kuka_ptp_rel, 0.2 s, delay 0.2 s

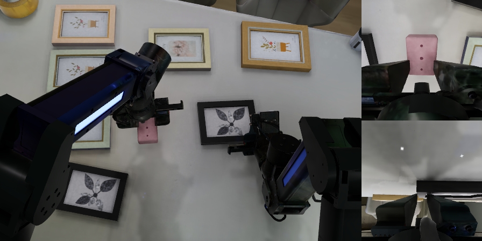R joints -1 151 48 69 -3 -4, 447 -231 22, 81 8 -57, -10 99 -1, 16. L joints -28 144 105 -47 3 -31, 422 40 99, 1 -8 -100, -10 99 -8, 36. Camera 153 -13 846, 35 -3 -94, 2 -100 4

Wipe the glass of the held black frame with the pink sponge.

R: PTP_REL {A1 -3.26, A2 0.33, A3 4.03, A4 -3.91, A5 -1.51, A6 -1.04}
R: GRIP(0.0)
L: PTP_REL {A1 0.69, A2 0.05, A3 1.14, A4 -1.04, A5 -0.18, A6 2.78}
L: GRIP(24.0)
